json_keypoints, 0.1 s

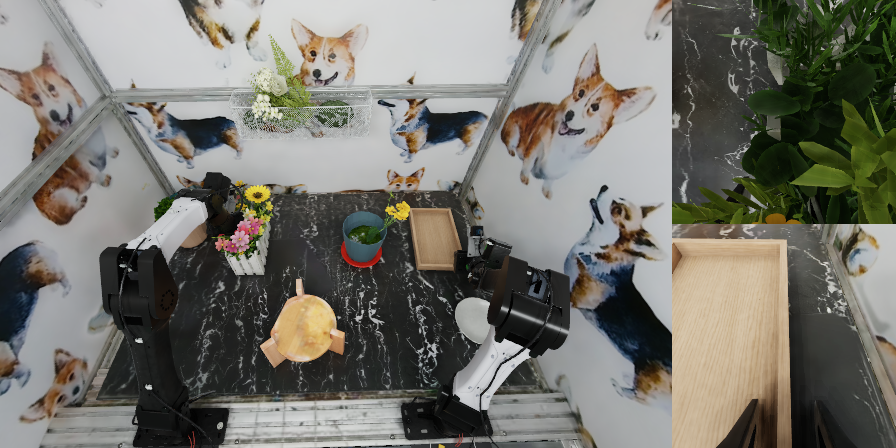R 438 -477 25, 79 -6 -61, -7 -100 1, 40. L 496 262 97, 35 0 -94, 2 -100 1, 40. Camera -60 -50 794, 64 -1 -77, -2 -100 0
{"right": {"points": [342.8, -469.7, 97.7, 439.7, -446.9, 24.2, 435.7, -506.6, 24.8]}, "left": {"points": [454.0, 262.0, 209.0, 496.4, 232.5, 96.7, 495.3, 292.0, 96.4]}}

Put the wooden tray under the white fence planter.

{"right": {"points": [342.8, -469.7, 97.7, 438.3, -466.8, 24.4, 437.0, -486.8, 24.6]}, "left": {"points": [454.1, 262.2, 209.0, 496.1, 252.3, 96.6, 495.7, 272.3, 96.5]}}
